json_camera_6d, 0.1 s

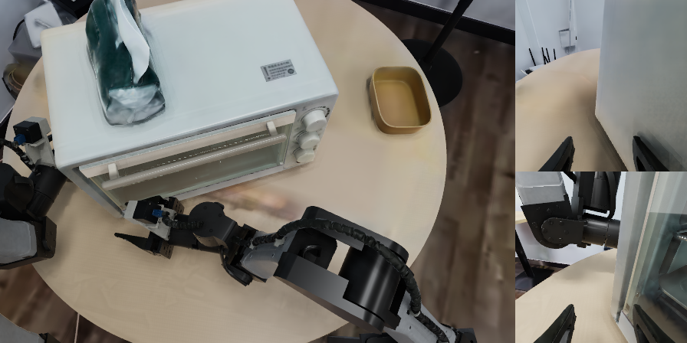R -237 90 660, -98 -15 13, 19 -91 37, 54. L -368 -71 728, 19 -81 55, 98 13 -14, 55. Camera 730, 2 -40 -92
{"right": {"position": [-0.237, 0.090, 0.660], "rotation": [-0.064, -0.386, -0.920, 0.189, -0.910, 0.369], "gripper": 0.054}, "left": {"position": [-0.368, -0.071, 0.728], "rotation": [-0.036, -0.570, -0.821, 0.981, 0.135, -0.137], "gripper": 0.055}}

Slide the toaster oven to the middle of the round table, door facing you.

{"right": {"position": [-0.234, 0.057, 0.670], "rotation": [-0.048, -0.382, -0.923, 0.304, -0.886, 0.351], "gripper": 0.056}, "left": {"position": [-0.335, -0.069, 0.727], "rotation": [-0.026, -0.570, -0.821, 0.953, 0.233, -0.192], "gripper": 0.056}}
